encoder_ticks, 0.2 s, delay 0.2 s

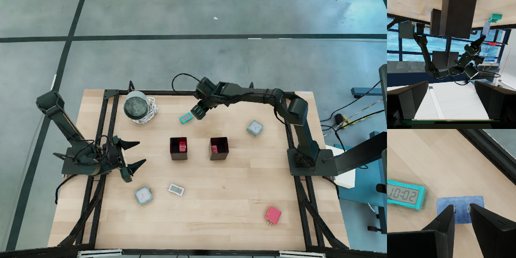R joints -27 124 93 -30 6 10, 266 -9 81, 33 38 -87, 76 -65 1, 15. L joints -51 30 0 17 -75 -21, -10 243 181, 40 -92 -6, 91 40 -14, 80. Camera -302 38 1056, 41 -1 -91, 0 -100 1
1746,3460,3106,1710,2117,2165,15,1467,2392,2048,2237,1191,1810,80

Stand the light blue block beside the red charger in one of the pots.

1793,3453,3161,1671,2095,2128,0,1467,2392,2048,2237,1191,1810,80
